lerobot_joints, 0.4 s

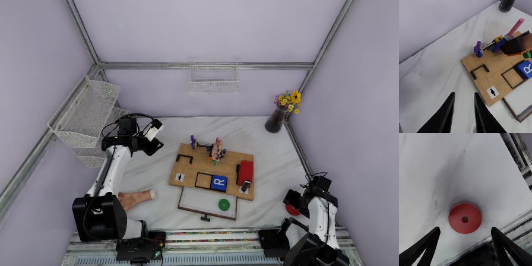R joints -38 49 26 -53 -1 0, 123 -395 46, 18 -15 -97, -62 -79 0, 86. L joints 5 82 71 -44 30 36, 368 245 217, 53 -47 -70, -67 -74 -1, 34. Camera -119 71 883, 63 -2 -77, -2 -100 1
{"right_j1.pos": -38.0, "right_j2.pos": 49.0, "right_j3.pos": 26.0, "right_j4.pos": -53.2, "right_j5.pos": -0.9, "right_j6.pos": 0.4, "right_grip.pos": 89, "left_j1.pos": 4.7, "left_j2.pos": 82.0, "left_j3.pos": 71.4, "left_j4.pos": -43.9, "left_j5.pos": 30.4, "left_j6.pos": 36.5, "left_grip.pos": 35}

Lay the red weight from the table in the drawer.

{"right_j1.pos": -37.7, "right_j2.pos": 51.7, "right_j3.pos": 22.2, "right_j4.pos": -45.2, "right_j5.pos": -0.7, "right_j6.pos": 0.6, "right_grip.pos": 84, "left_j1.pos": 4.7, "left_j2.pos": 82.0, "left_j3.pos": 71.4, "left_j4.pos": -43.9, "left_j5.pos": 30.4, "left_j6.pos": 36.5, "left_grip.pos": 35}
